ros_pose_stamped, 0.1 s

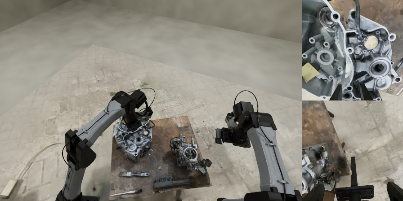R 269 -362 221, 12 -2 -99, -9 -100 1, 91. L 347 91 171, 5 -8 -100, -85 -52 0, 27. Camera -48 -13 893, 63 2 -78, 6 -100 2
right_pose: {position: {x: 0.2694, y: -0.3621, z: 0.2208}, orientation: {x: 0.997, y: -0.043, z: 0.059, w: 0.007}}
right_gripper: {position: 0.0906}
left_pose: {position: {x: 0.3473, y: 0.0907, z: 0.1710}, orientation: {x: 0.871, y: -0.488, z: 0.039, w: 0.023}}
left_gripper: {position: 0.0268}

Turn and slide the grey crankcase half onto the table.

right_pose: {position: {x: 0.2694, y: -0.3621, z: 0.2208}, orientation: {x: 0.997, y: -0.042, z: 0.059, w: 0.007}}
right_gripper: {position: 0.0910}
left_pose: {position: {x: 0.3457, y: 0.0895, z: 0.1554}, orientation: {x: 0.872, y: -0.489, z: 0.021, w: 0.009}}
left_gripper: {position: 0.0265}
